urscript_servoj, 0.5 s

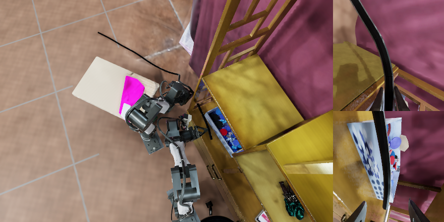R joints 72 113 62 -16 72 -25, 270 86 473, 94 -17 -29, 29 -6 96, 57. L joints 25 85 19 31 19 -88, 335 316 429, 84 4 -54, 52 21 83, 13. Camera 6 -12 1526, 13 26 -96, 90 -44 0
servoj([1.2502, 1.9678, 1.0830, -0.2726, 1.2525, -0.4356]) # right
rq_move(97) # right
servoj([0.4384, 1.4824, 0.3324, 0.5422, 0.3313, -1.5418]) # left
rq_move(218) # left

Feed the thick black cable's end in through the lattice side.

servoj([1.2502, 1.9679, 1.0841, -0.2726, 1.2525, -0.4356]) # right
rq_move(100) # right
servoj([0.4382, 1.4943, 0.3314, 0.5435, 0.3263, -1.5418]) # left
rq_move(255) # left
